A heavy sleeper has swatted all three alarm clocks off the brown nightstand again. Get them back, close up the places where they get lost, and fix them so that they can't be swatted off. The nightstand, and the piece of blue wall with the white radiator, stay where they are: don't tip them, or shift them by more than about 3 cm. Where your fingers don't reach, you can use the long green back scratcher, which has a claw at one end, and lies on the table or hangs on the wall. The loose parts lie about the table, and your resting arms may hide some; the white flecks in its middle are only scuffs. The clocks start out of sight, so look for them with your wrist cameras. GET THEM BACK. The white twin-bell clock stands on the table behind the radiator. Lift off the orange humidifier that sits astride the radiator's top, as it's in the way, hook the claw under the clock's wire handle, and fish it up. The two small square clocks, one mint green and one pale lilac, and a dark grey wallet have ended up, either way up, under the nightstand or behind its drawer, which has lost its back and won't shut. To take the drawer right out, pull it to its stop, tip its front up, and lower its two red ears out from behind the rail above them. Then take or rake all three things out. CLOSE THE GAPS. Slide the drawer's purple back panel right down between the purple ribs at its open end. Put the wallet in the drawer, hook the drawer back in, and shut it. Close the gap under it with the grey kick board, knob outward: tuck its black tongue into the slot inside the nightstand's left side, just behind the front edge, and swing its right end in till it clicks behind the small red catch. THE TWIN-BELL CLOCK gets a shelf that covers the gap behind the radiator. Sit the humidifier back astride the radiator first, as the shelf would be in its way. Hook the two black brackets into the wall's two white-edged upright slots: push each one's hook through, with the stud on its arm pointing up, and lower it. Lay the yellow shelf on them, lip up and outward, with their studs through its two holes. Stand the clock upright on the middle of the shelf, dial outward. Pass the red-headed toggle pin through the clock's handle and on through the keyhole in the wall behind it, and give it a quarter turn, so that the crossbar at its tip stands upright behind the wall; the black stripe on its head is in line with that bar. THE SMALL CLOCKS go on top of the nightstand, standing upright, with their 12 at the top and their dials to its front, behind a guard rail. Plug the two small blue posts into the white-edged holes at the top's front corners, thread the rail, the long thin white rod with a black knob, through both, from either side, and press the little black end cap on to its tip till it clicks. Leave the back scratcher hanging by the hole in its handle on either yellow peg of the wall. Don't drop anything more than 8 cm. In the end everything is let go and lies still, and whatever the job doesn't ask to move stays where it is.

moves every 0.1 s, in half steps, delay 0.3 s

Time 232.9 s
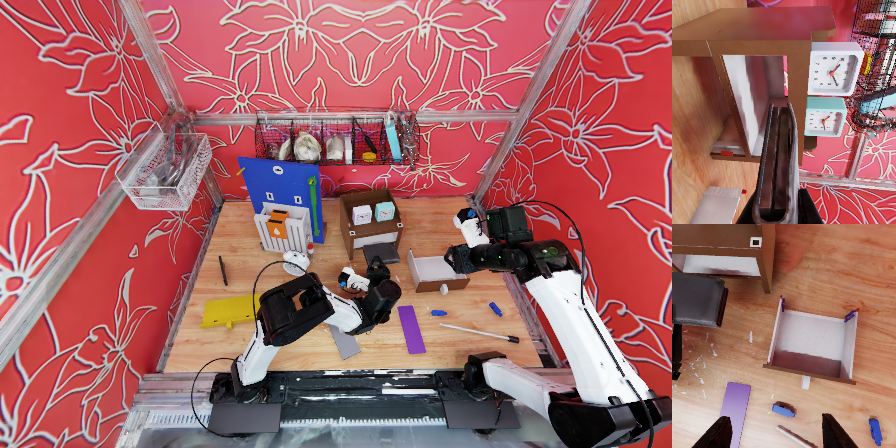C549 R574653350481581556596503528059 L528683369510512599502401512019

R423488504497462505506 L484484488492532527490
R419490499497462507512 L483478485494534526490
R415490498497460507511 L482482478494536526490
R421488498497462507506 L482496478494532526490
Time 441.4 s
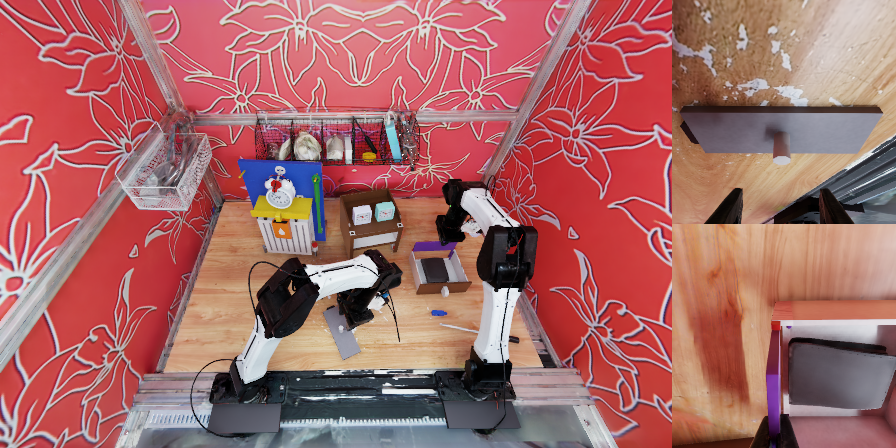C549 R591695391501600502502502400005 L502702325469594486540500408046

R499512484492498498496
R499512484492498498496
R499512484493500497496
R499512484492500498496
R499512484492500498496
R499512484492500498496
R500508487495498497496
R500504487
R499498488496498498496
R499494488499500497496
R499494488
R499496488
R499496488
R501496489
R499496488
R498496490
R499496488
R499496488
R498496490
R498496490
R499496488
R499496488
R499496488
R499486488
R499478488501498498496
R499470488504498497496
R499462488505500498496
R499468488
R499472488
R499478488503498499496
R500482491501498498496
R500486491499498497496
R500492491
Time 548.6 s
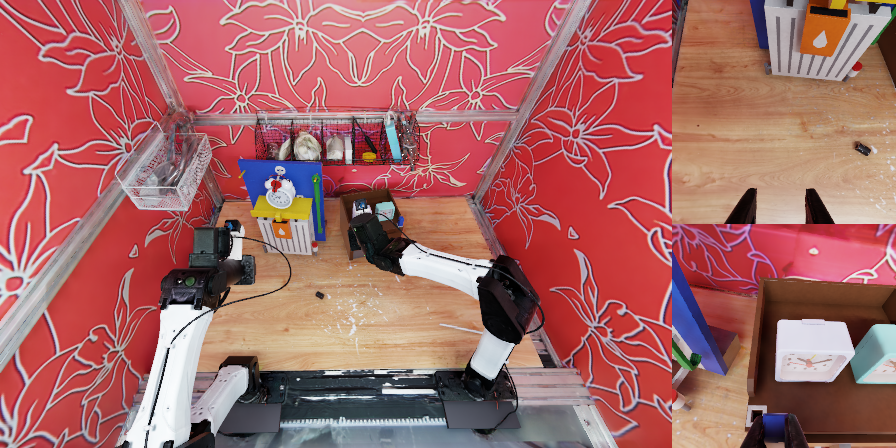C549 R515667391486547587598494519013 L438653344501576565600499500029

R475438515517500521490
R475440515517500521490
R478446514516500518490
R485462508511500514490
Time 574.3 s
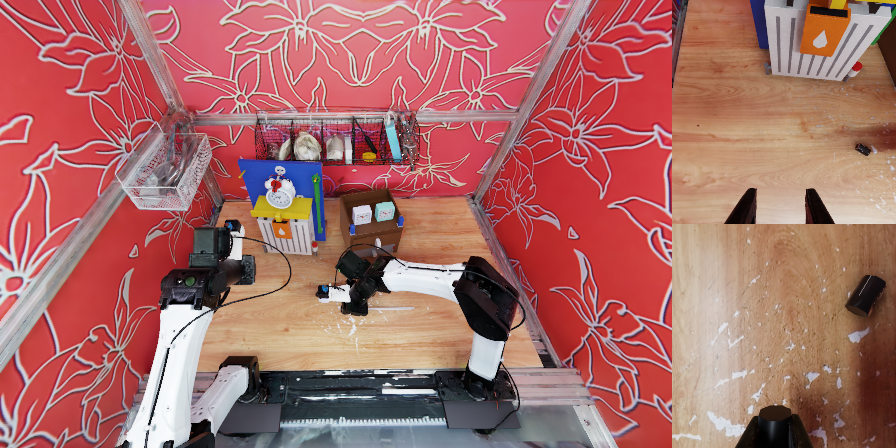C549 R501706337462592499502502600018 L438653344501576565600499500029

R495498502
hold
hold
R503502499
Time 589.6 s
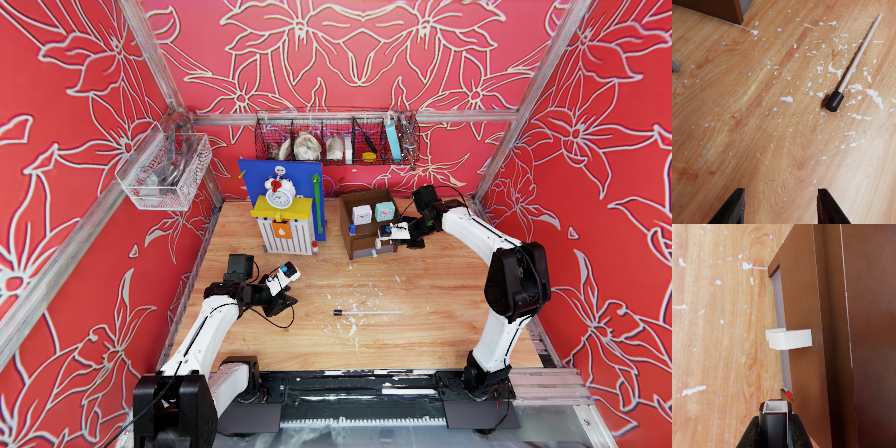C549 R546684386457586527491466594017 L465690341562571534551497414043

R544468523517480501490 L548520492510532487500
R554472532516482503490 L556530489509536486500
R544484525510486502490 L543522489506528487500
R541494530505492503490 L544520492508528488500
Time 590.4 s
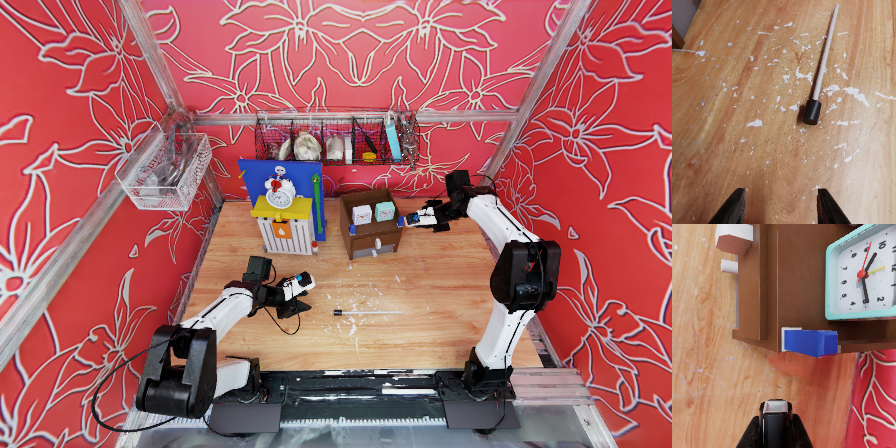C549 R565676399455581537482451585017 L476699341572566519527499404043

R508496506 L533510487503520488500
R496496494500496504490 L532512484501520489500
R493494492500496504490 L533516482499520488500
R493496492500496504490 L531514481496518489500
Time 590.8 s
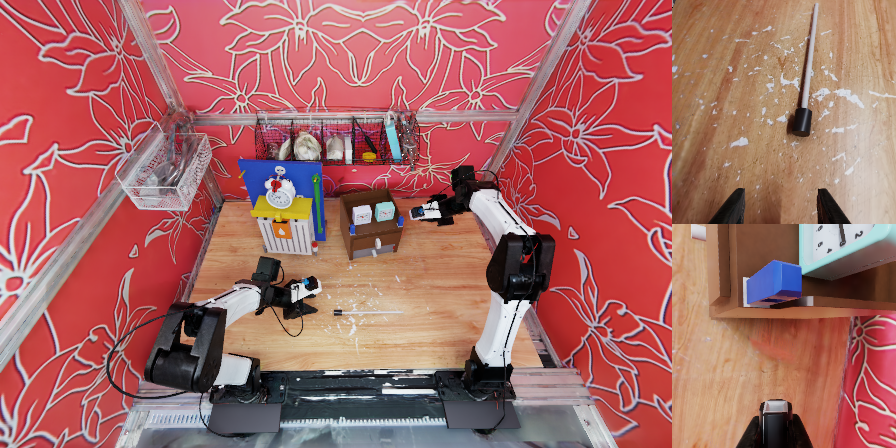C549 R571676406457581540484450585017 L480703341576564513516500401043

R493496492500496504490 L526510483498516490500
R493496492500496504490 L526508483498516490500
R494496493500496504490 L523506484498516490500
R494496493 L523508484496516489500
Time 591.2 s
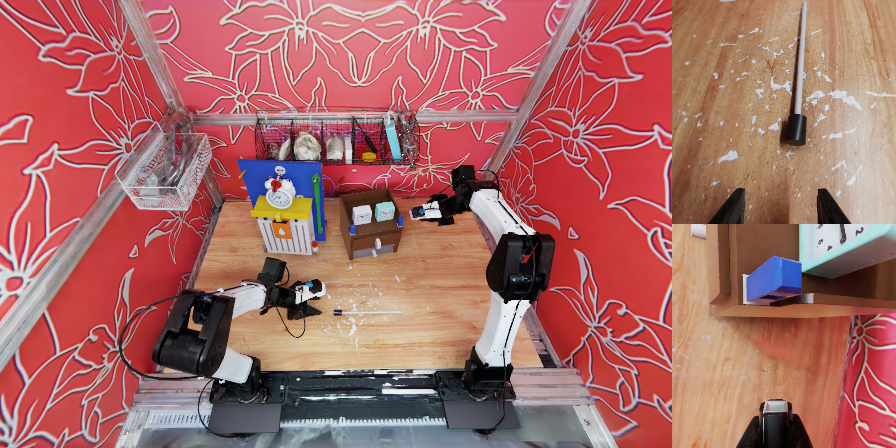C549 R571676406457581540484450585017 L484707340577563508510500400043

R496498494 L522504486495514491500
R500498496 L519496489498512490500
R500500496 L515490492500510491500
R502498496 L512488493500508491500
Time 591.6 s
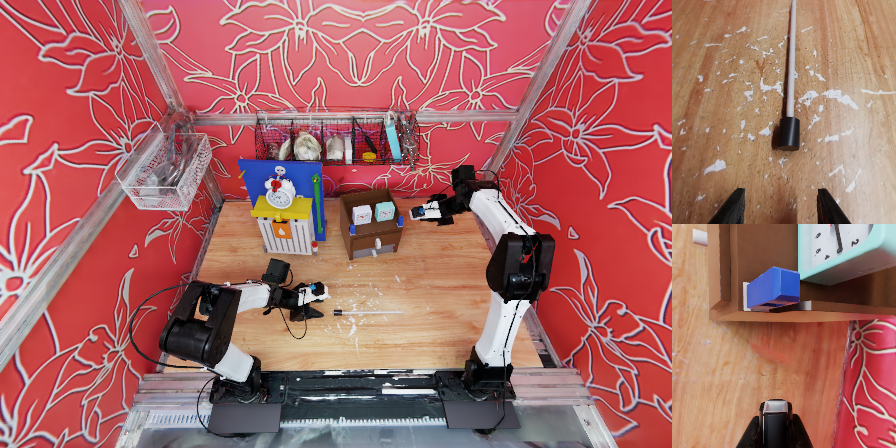C549 R570676406455580539484449585017 L485709339578562504505499400043

R502498496 L512490493499506493500
R503496499 L512490493497506492500
R503496499 L510490493499506493500
R503496499 L507494494498504495500
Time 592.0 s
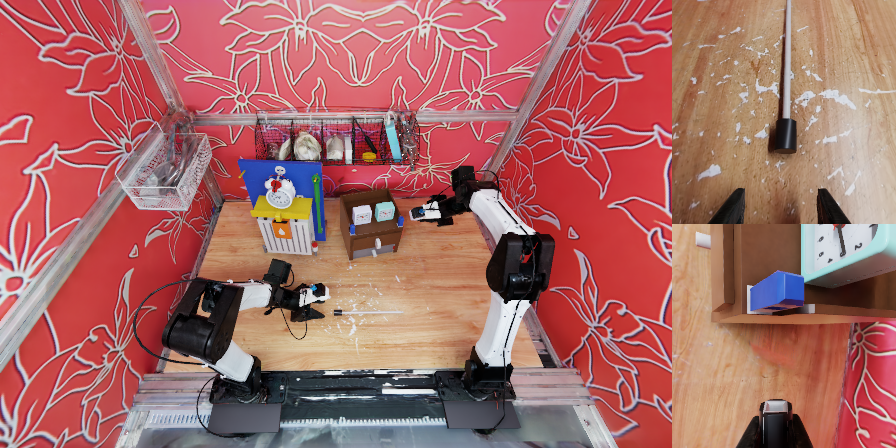C549 R570676405454580539483450585017 L486710339579562502503500400043

R500496500 L503498495
R500496500 L501502494
R500494500 L500502496
R500496500 L499502497
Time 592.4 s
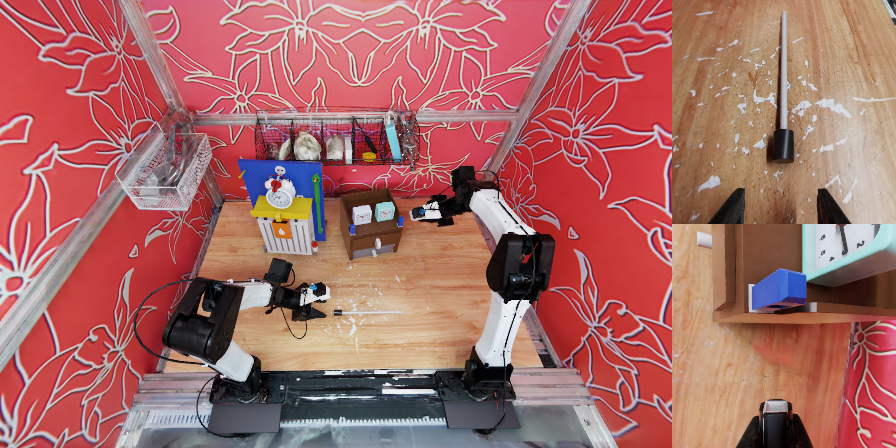C549 R570676405454580538484450585017 L488708338581559501501500400043

L499502497
hold
hold
hold
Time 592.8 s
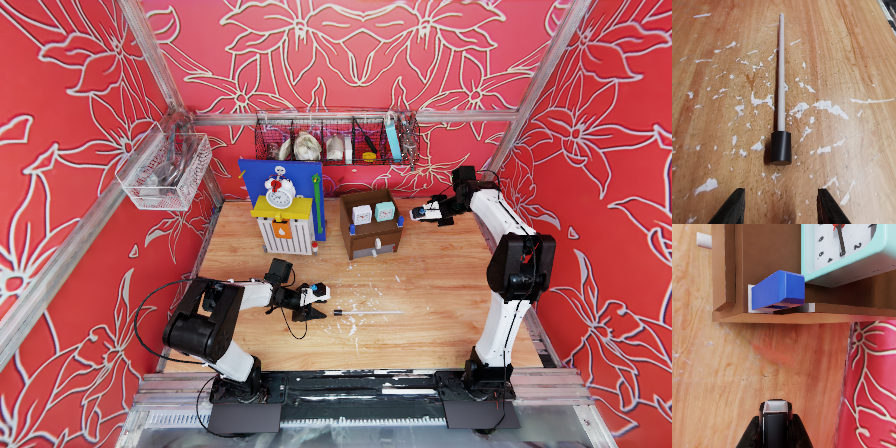C549 R570676405454580539484450585017 L488708338581559500500499400043

L519512507502498501500
L533520513502496501500
L542526520504494500500
L534526527506488501500
L524520529508488502500
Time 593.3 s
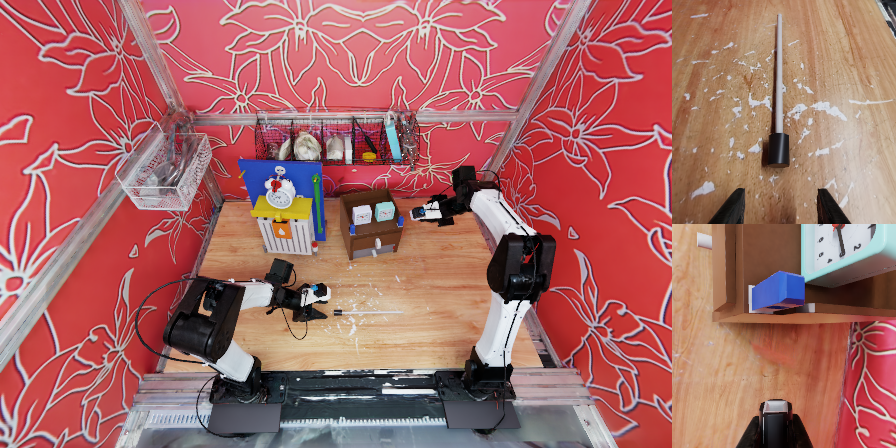C549 R570676405454580539484450585017 L489709337581558498499499400043

L517518521505490503500
L512516512503492504500
L508518506501494503500
L505518503501494503500
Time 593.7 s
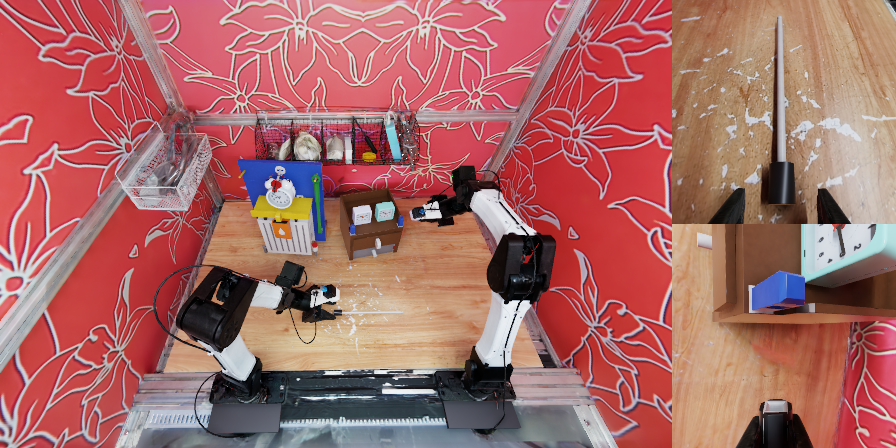C549 R570676405454580539484450585017 L496712339582558499499499400043

L504520500500496504500
L504520497500496504500
L503518499500496504500
L498514504500494504500
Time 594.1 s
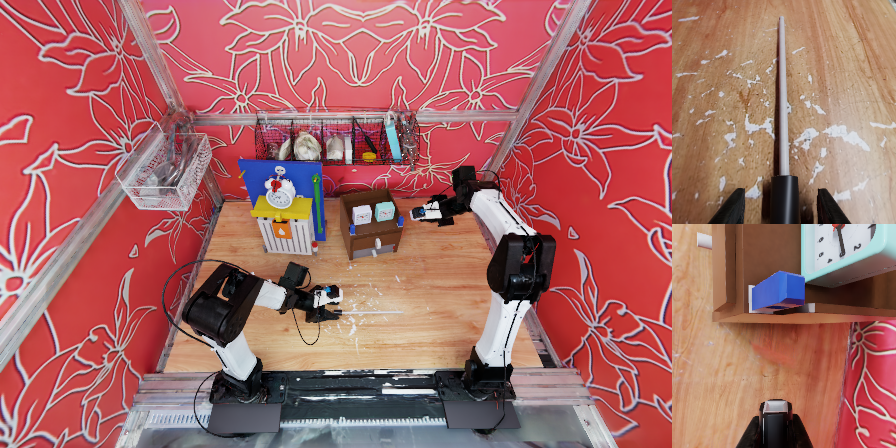C549 R570676405454580539484449585017 L498714339582558498499499400043

L496512505502494505500
L493510506503494504500
L494510504503494504500
L494510504503494504500
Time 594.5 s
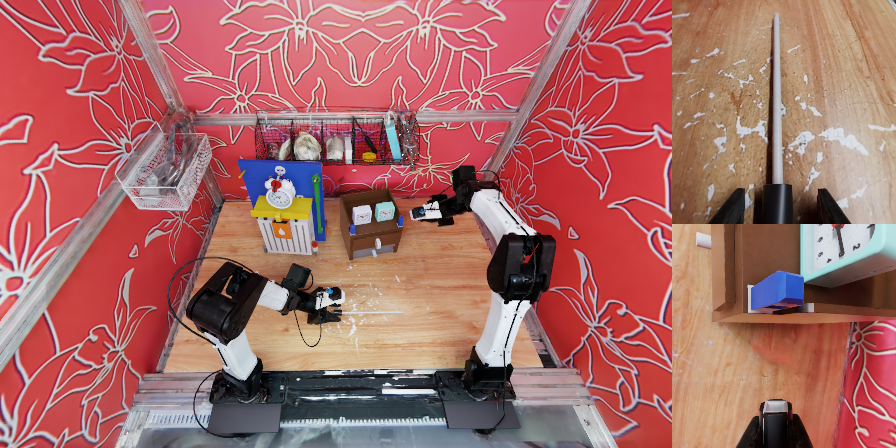C549 R570676405454580539484449585017 L499715338581558497498498400043

L494508504501496503500
L497504505
L498502504
hold
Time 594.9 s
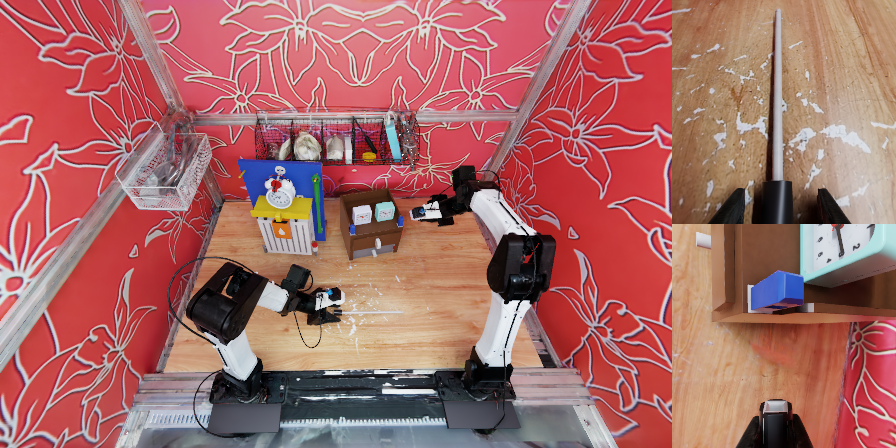C549 R570676405454580539484449585017 L499716338581559499499498400043

hold
hold
hold
L500500500500500500460
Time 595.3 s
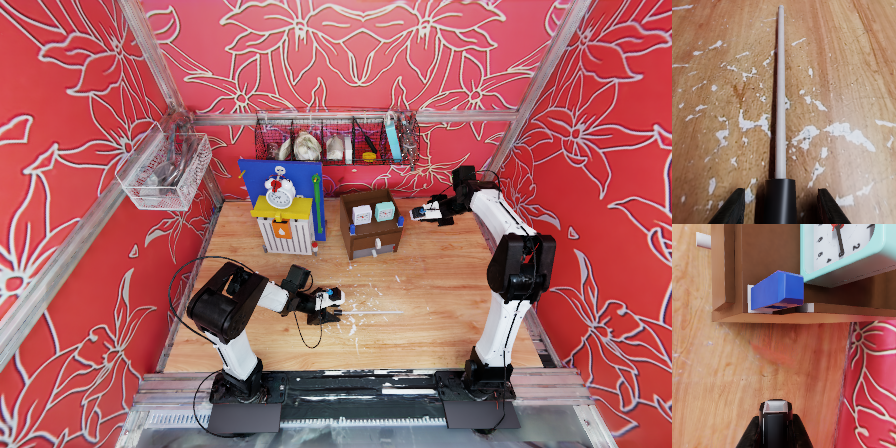C549 R570676405454580539484449585017 L498716338581559499500499400043

L500500500500500500460
L500500500500500500477
L500500500500500500483
L500500500500500500483
L501500498500500500483
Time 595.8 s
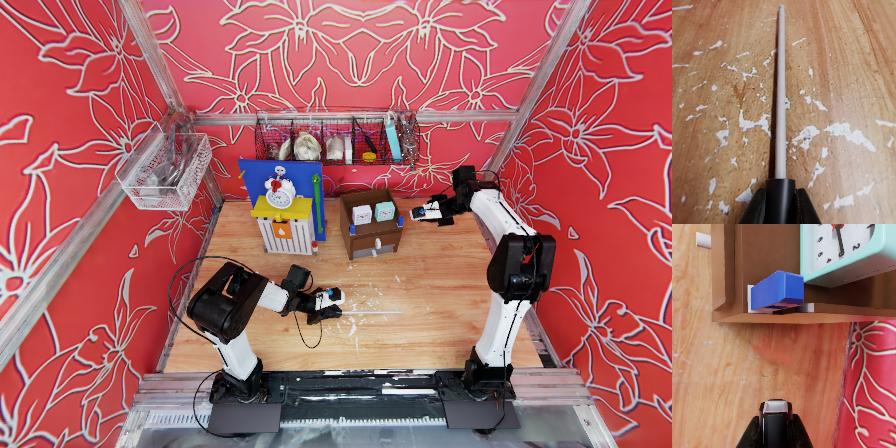C549 R570676405454580539484449585017 L498716338581559499500499400017

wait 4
L500470491500506500490
L499440484503510499490
L473416505518504495490
L452404533535498487490
L441416554544494485490
L445430556546498486490
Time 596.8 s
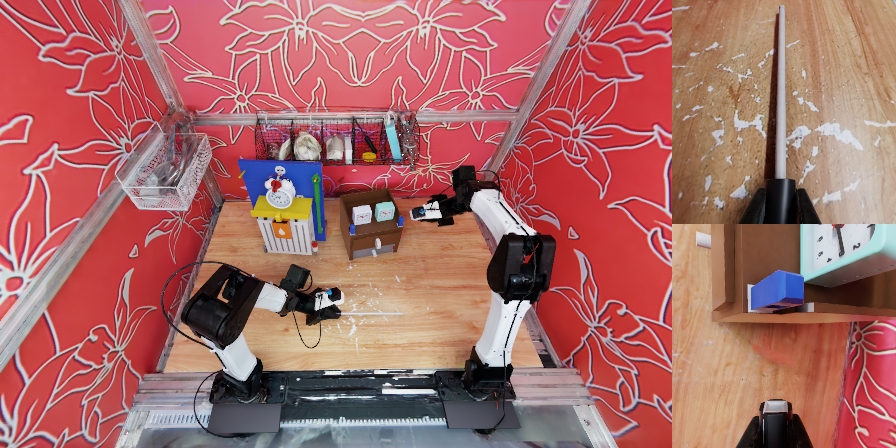C549 R570676405454580539484449585017 L498713337580560499499499400017

L456440552547502489490
L458438556552504489490
L460430561558502490490
L460422567563502492490
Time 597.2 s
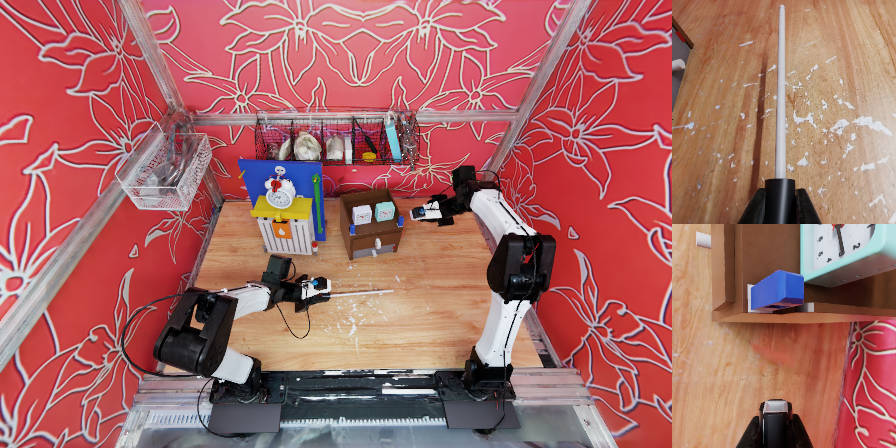C549 R570676405454580539484449585017 L488701347582554517507520402018

L459416569567502494490
L456414570568502497490
L452412570569502499490
L450408569570502502490
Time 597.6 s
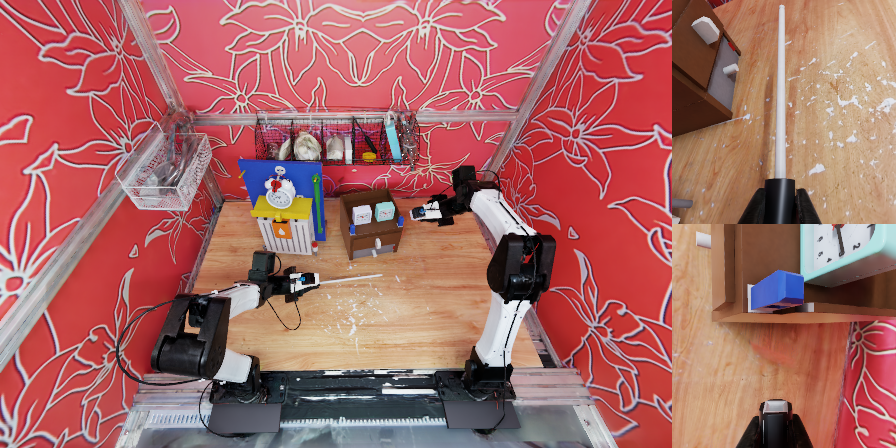C549 R570676405454580539484449585017 L480696356582548532511540409018

L448410564570500506490
L446414559568500510490
L443418555567500512490
L440418553568500514490
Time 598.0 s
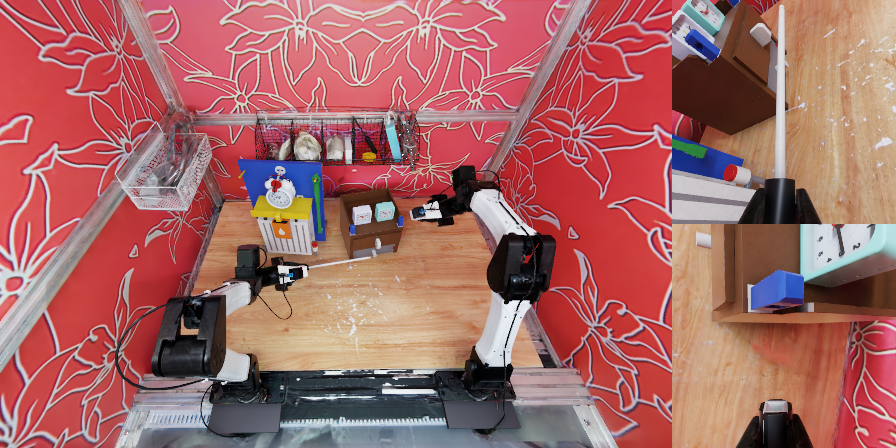C549 R570676405454580539484449585017 L471688366580538547515563424018

L436424552565496517490
L439434544560496519490
L455444534548498516490
L462458533543494516490
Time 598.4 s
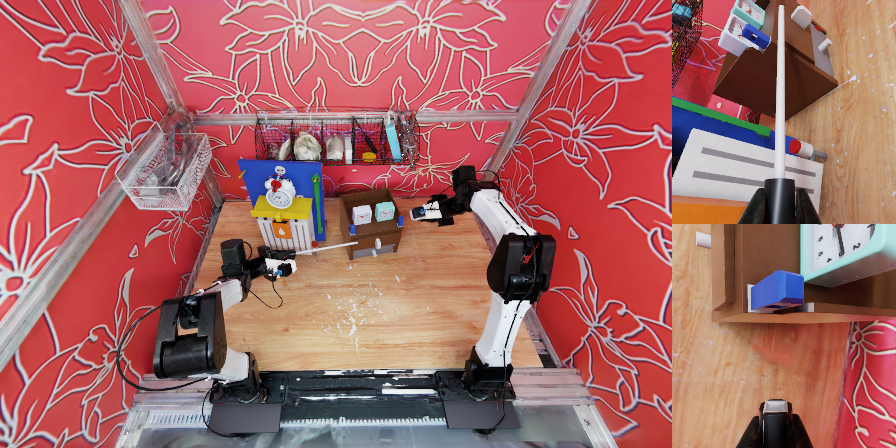C549 R570676405454580539484449585017 L463681373576529558514580442018

L468470531542490515490
L471476528536488513490
L486486516524490509490
L500488509516494508490
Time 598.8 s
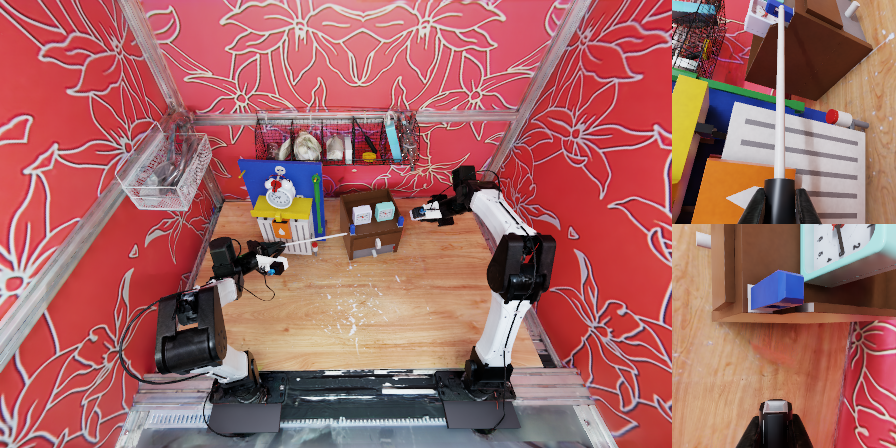C549 R570676405454580539484449585017 L454676379571520567509592462018

L507490503513498506490
L511492501509500504490
L516496499507502503490
L518498500
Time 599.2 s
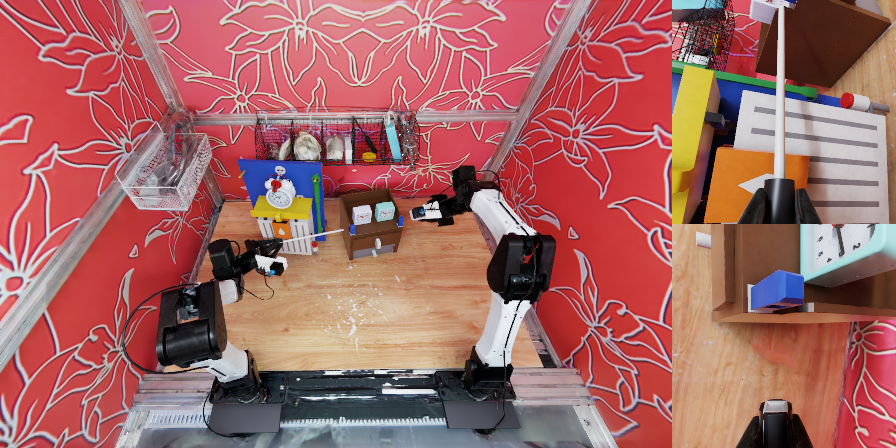C549 R570676405454580539484449585017 L452676381568516572507595471018

L518498500
L511498501
L505496503
L500494504
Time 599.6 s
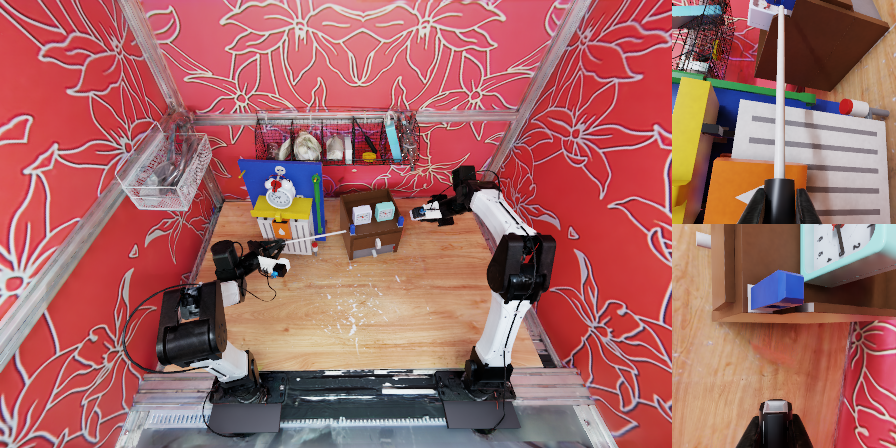C549 R570676405454580539484449585017 L454676380568516571506596472018

L501494503
L501494503
L501494503
L501494503
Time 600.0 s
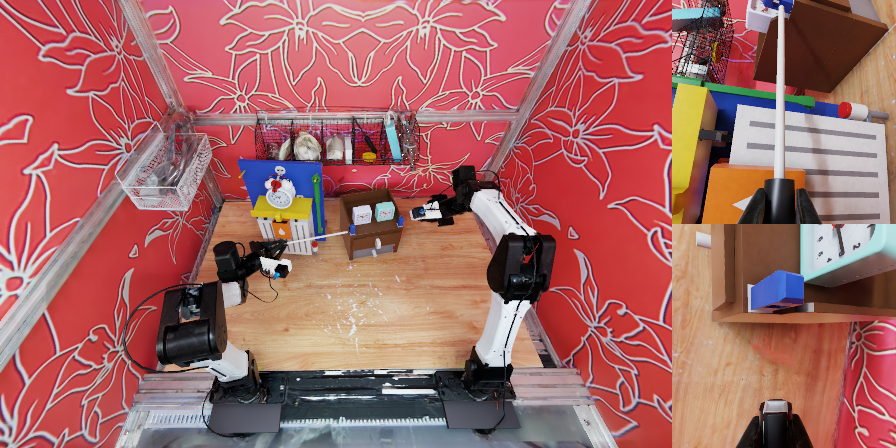C549 R570676405454580539484449585017 L455676380568516571506596473018

L501496503
L499496502
hold
hold
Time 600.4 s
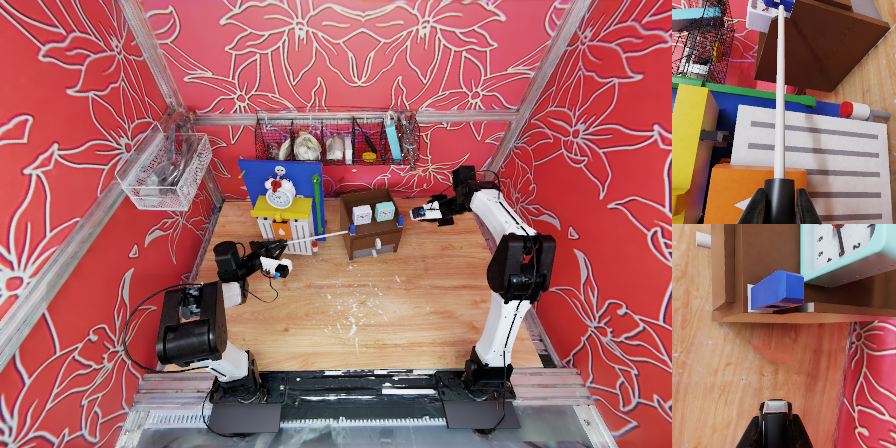C549 R570676405454580539484449585017 L455676380568516572505596474018

hold
L501496503
L504494506500502500490
L506492507
L507492510
L504492511
L502494510
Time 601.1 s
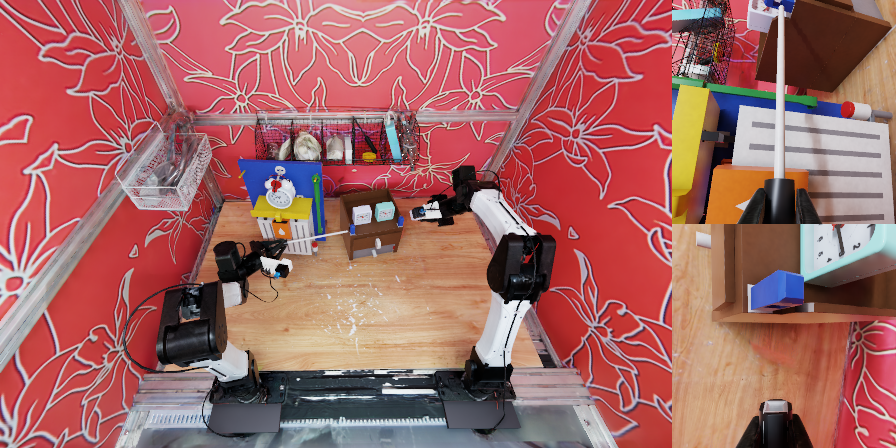C549 R570676405454580539484449585017 L456676380568515572505597475018

L501496507
L499496506
L499496506
L499496506
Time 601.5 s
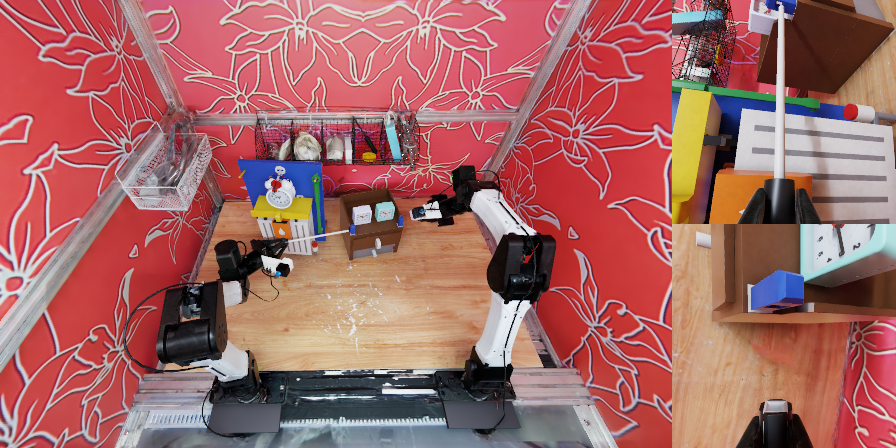C549 R570676405454580539484449585017 L456675381568515571505597475018

L500498504
hold
hold
hold
hold
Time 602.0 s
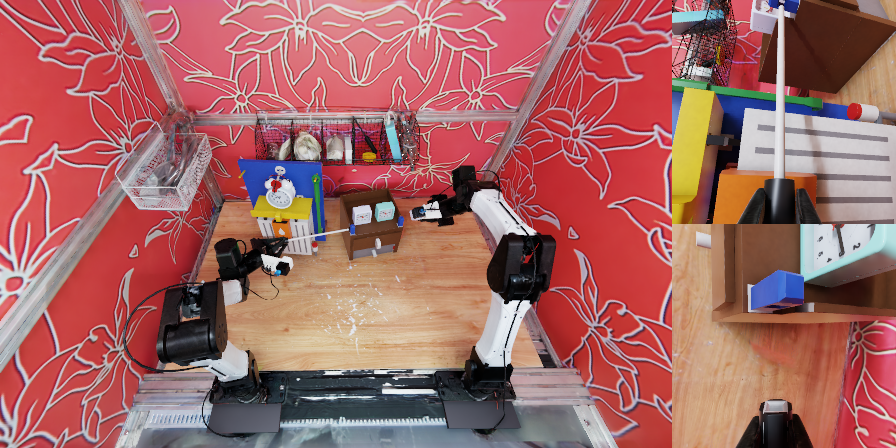C549 R570676405454580539484449585017 L456675382568515571505597475018

hold
L503498504503502499490
L506498505503504499490
L510498507
L512492508504506500490
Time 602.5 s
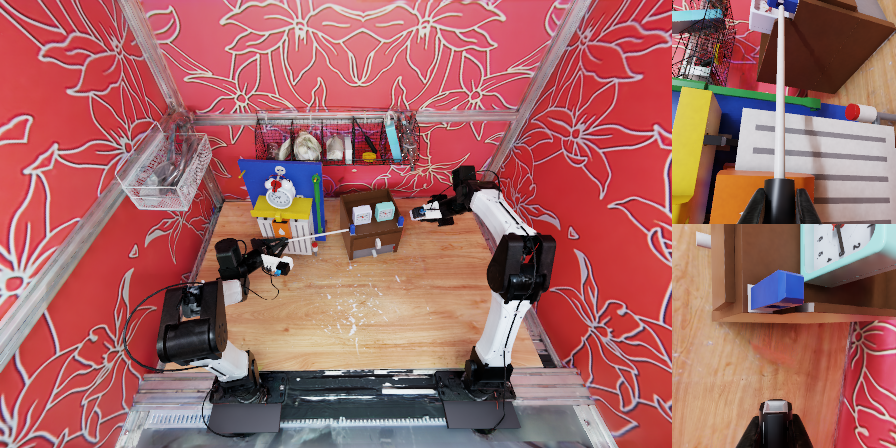C549 R570676405454580539484449585017 L456675382569516571505596474018

L512490508504506500490
L511490510504506500490
L513492506504506500490
L514494504504506500490
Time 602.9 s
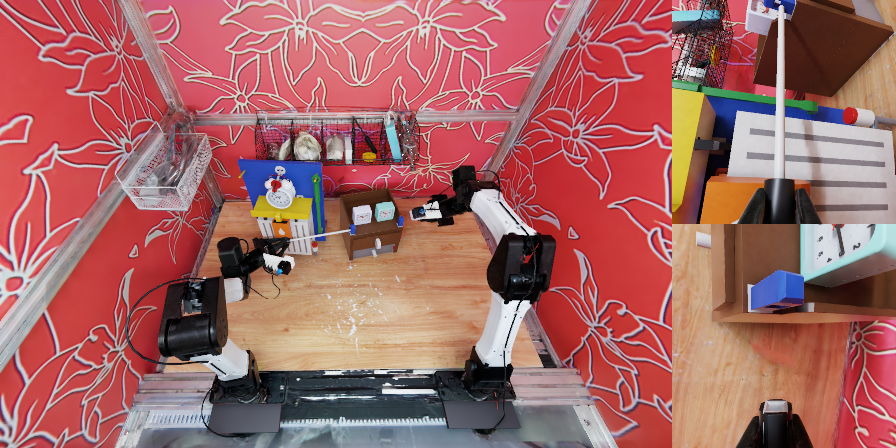C549 R570676405454580539484449585017 L458676383570516570505596473018

L513494501504506502490
L513494501504504502490
L511494501
hold
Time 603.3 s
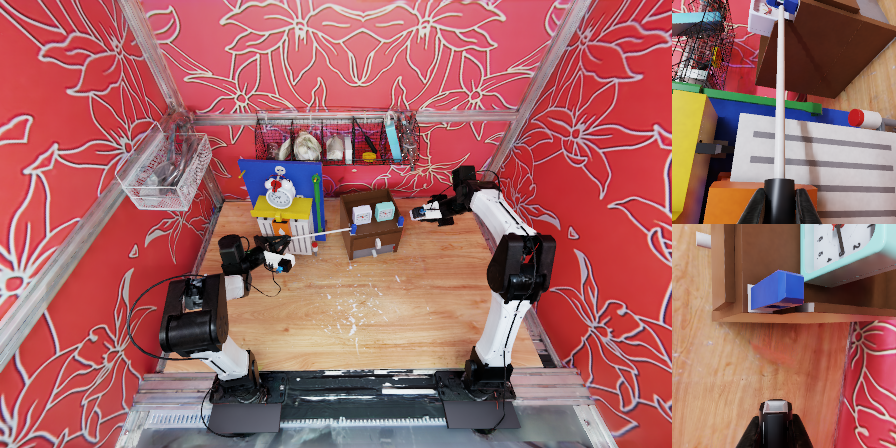C549 R570676405454580539484449585017 L458675384571516569505596473018

hold
hold
hold
hold
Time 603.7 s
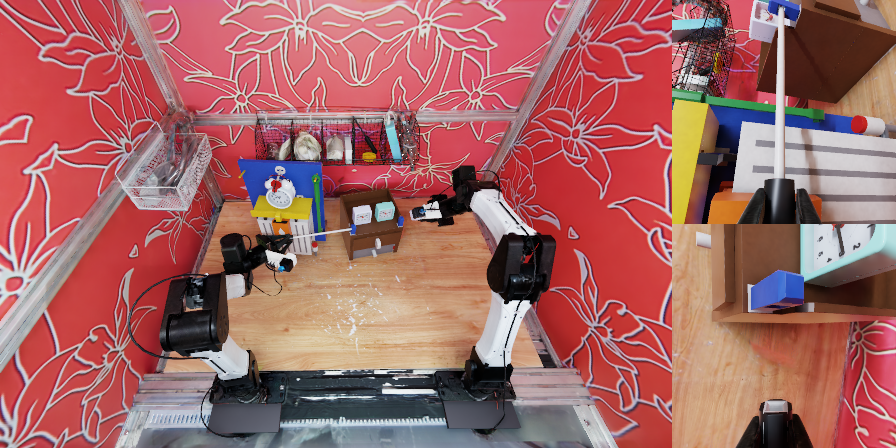C549 R570676405454580539484449585017 L460675385572515568505596474018

hold
hold
hold
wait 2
L503500499501496498490
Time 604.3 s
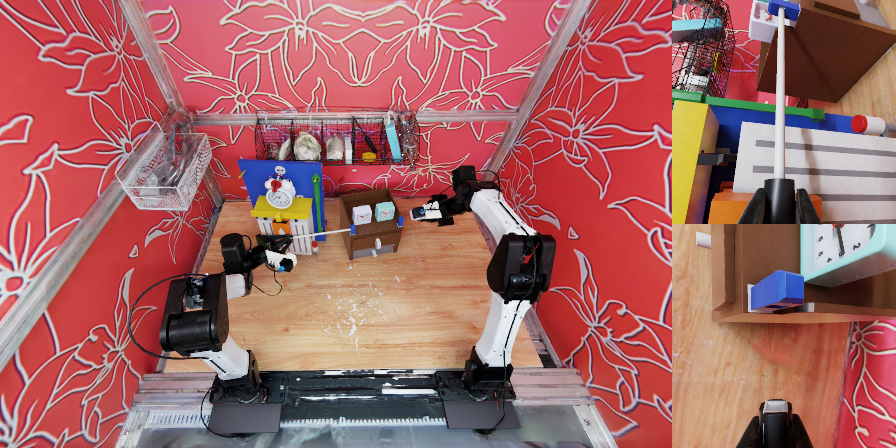C549 R570676405454580539484449585017 L460675385572515568504597474018

L505502498501492498490
L510504498501492498490
L516506494499494497490
L517504497
L517506497
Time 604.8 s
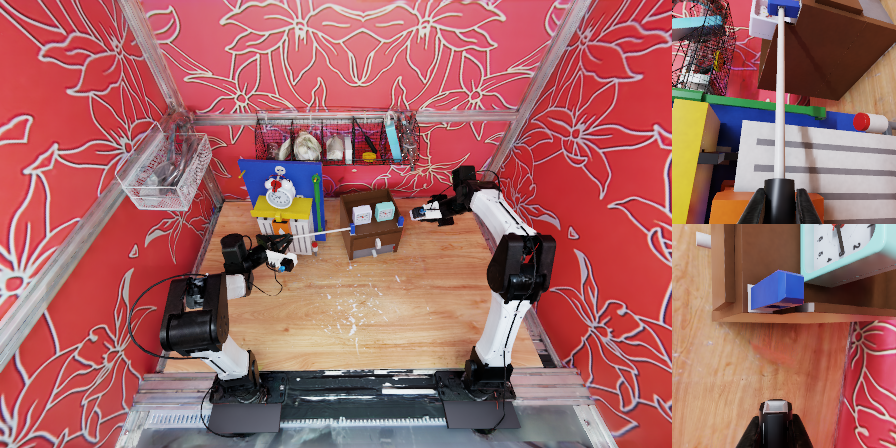C549 R570676405454580539484449585017 L460675385571515569504597475018

L519506498
L525506498
L525506498
L529506498
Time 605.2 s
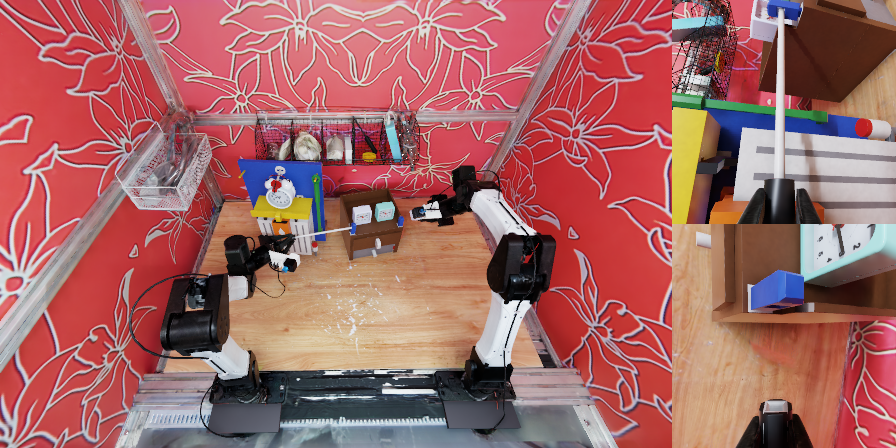C549 R570676405454580539484449585017 L462675385570514570505597476018

L535508496495502497490
L538508494496504498490
L539506492496506498490
L537506491496508498490
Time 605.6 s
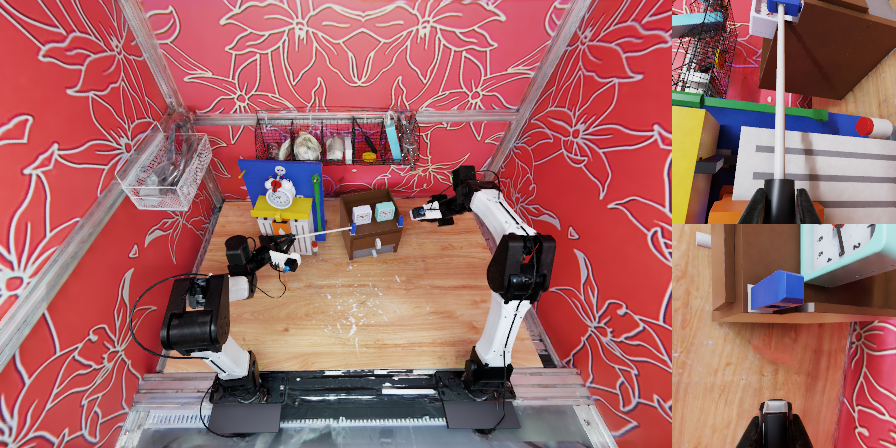C549 R570676405454580539484449585017 L462675385569514571505597476018

L538506489495510497490
L539506487495510497490
L539506487495512496490
L539506487495512496490
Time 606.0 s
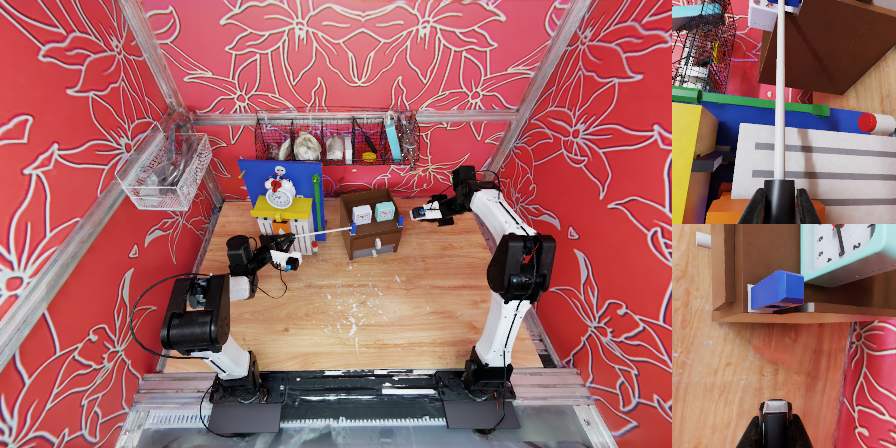C549 R570676405454580539484449585017 L461675386566515574505597476018

L540506486495512496490
L540506486495512496490
L540506486495512496490
L540506486495512496490
L540506486495512496490
L540506486495512496490
L540506486495512496490
L500500500500500500490
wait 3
L499504497498500499490
L495506496496498500490
L496508494
L495508491496496500490
L494510489495494502490
L493510486493494501490
L494510484493496501490
L496508485495496502490
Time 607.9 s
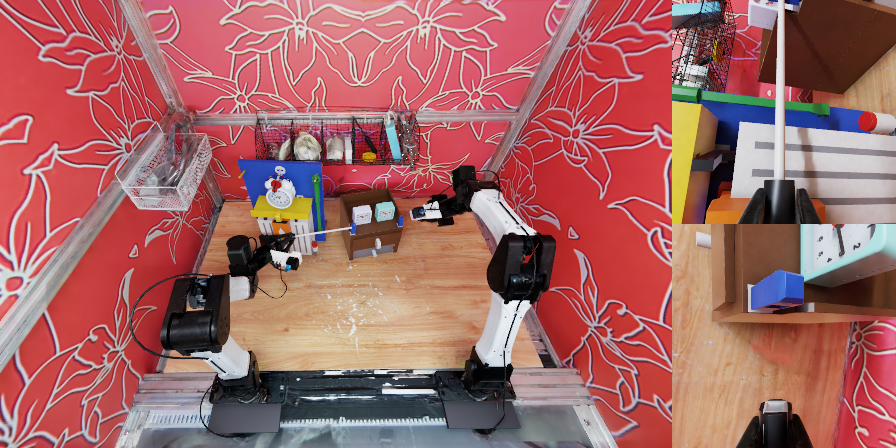C549 R570676405454580539484449585017 L461675386565515574505597476018

L497510488
L496508489
L497508492
L497508492
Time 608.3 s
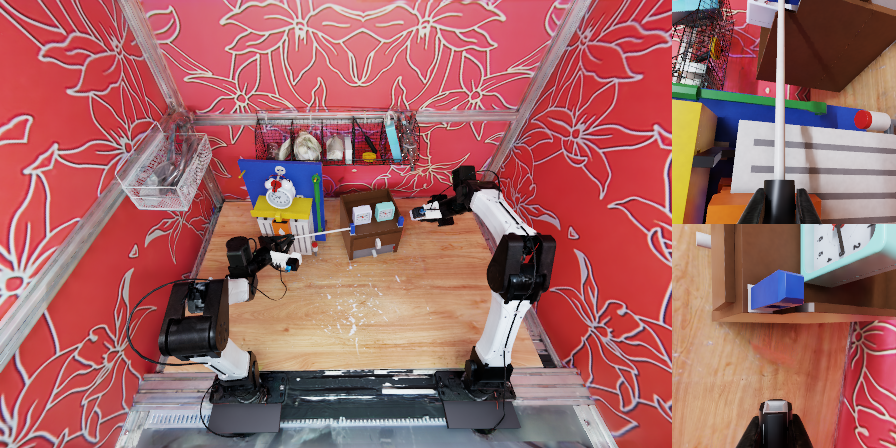C549 R570676405454580539484449585017 L461675385564516575505597475018

L497508492
L499508493
L497508496
L498508499
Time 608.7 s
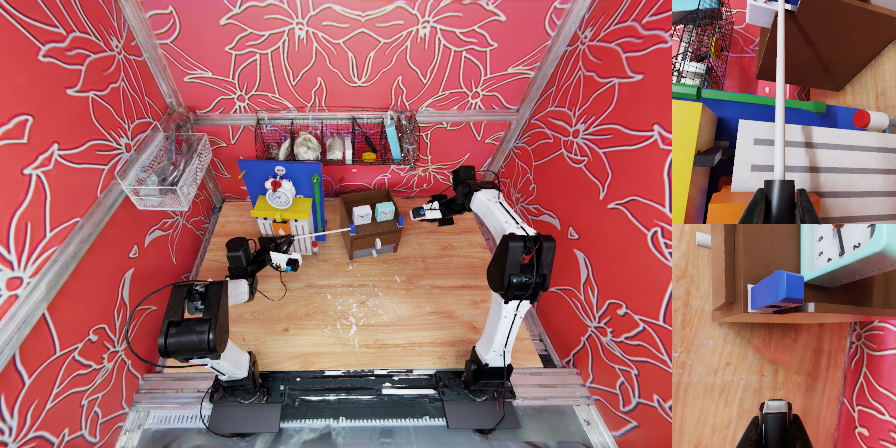C549 R570676405454580539484449585017 L461675384564516575505597475018

L498506499
L501506498
L501506498
L501508498
L501506498
L501506498
L501506498
L501506498
L504508500498502499490
L508508502
L512508503498504499490
L513506506
L515508509498506499490
L517506510498506499490
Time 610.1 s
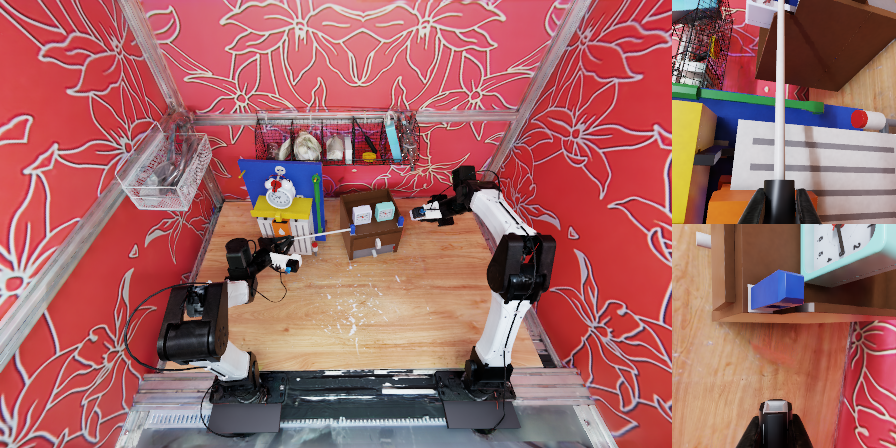C549 R570676405454580539484449585017 L461675384563517575505597474018

L518506513497506501490
L518504513497506501490
L515504511499506502490
L511506510
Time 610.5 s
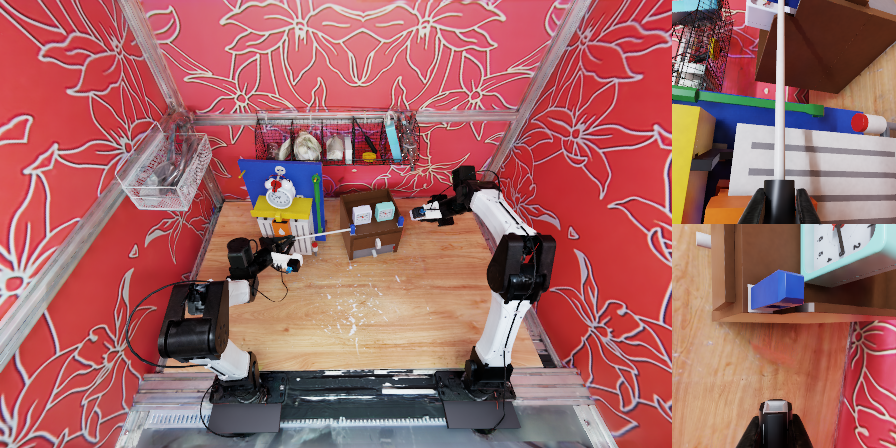C549 R570676405454580539484449585017 L462676384564516575506596474018

L507506508
L507506508
L507506508
L507506508
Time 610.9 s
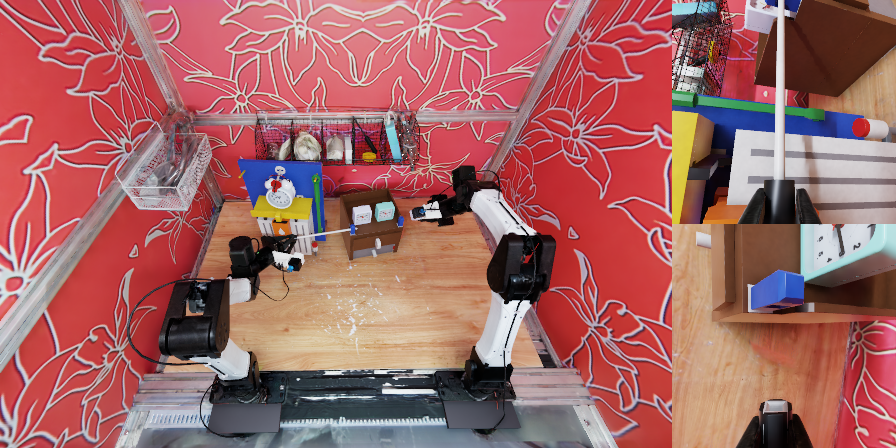C549 R570676405454580539484449585017 L463676385565517574505596474018

L506504505
L504504502
L503504499
L501506498
L501506498
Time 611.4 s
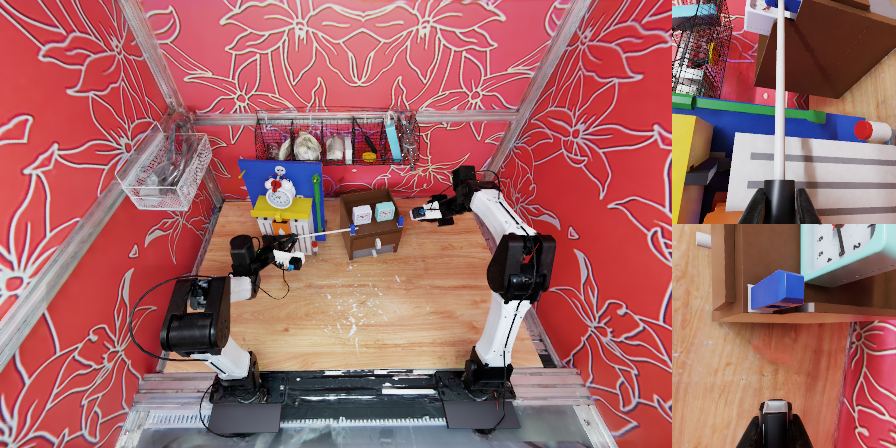C549 R570676405454580539484449585017 L464676386566516573505596474018

L501506498
L501506498
L501504498
L501504498
L501504498
L501504498
hold
L504504502
L507502503498498499490
L510502502
L510502502
L510504502
L510504502
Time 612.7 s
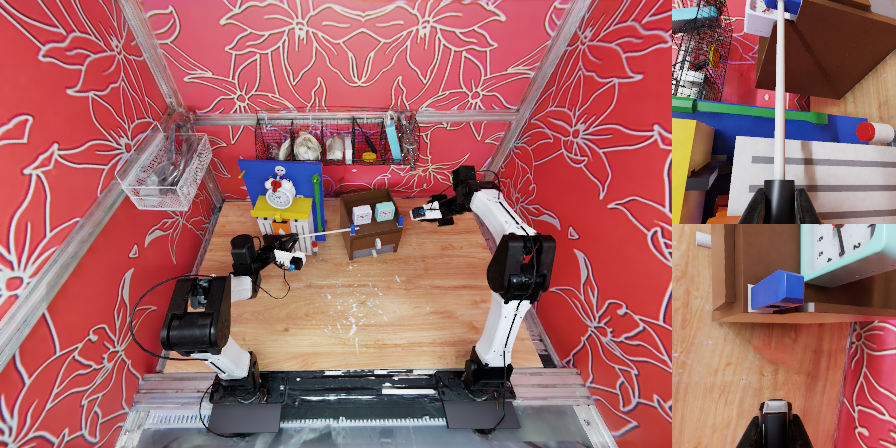C549 R570676405454580539484449585017 L464675386566516573504597475018

L512504503
L512506503495496497490
L512506503495496496490
L510506502495496496490
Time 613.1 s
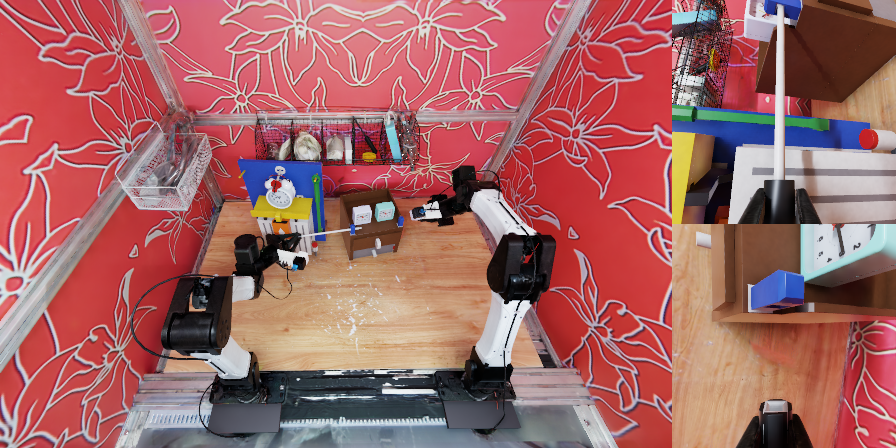C549 R570676405454580539484449585017 L467675386566516573503597476018

L511506501495498497490
L511506501493498497490
L507508499493498497490
L503508499493500497490
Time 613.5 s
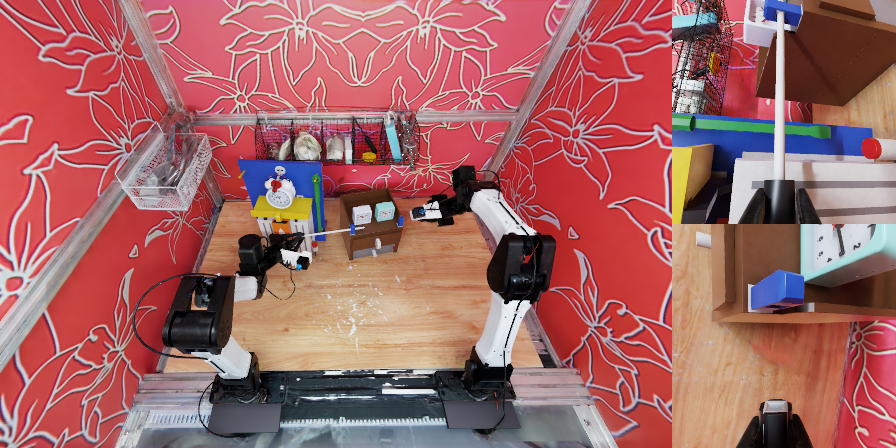C549 R570676405454580539484449585017 L469675387566515574503597477018

L500508500493500497490
L500508500493500497490
L500508500493500497490
L499508497493500497490
